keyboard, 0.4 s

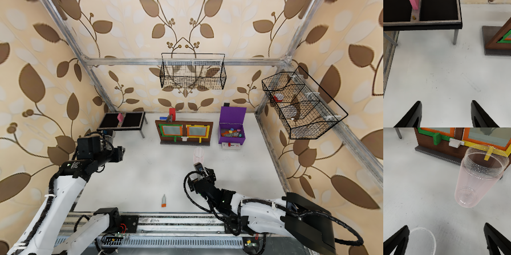R 29 721 271, -36 49 80, 90 -4 43, 94. L -370 602 344, 1 72 70, 100 0 -1, 59. Camera 801, 0 78 63, 100 0 0

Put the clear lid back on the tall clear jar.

R> a9 f5 s16 k7 q10 l4
